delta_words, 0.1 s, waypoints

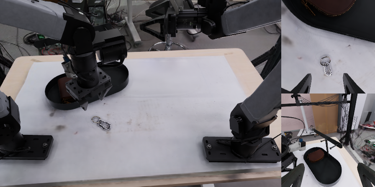R 20 305 613, -98 11 19, 20 3 98, 92. L -137 473 441, -4 100 8, 72 -3 70, 56. Camera 550, 0 71 71, 100 -1 0

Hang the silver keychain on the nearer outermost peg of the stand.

R away 1 tipaway 0 open 1 L right 6 down 11 near 10 tipnear 5 ccw 2 tipright 2 close 1
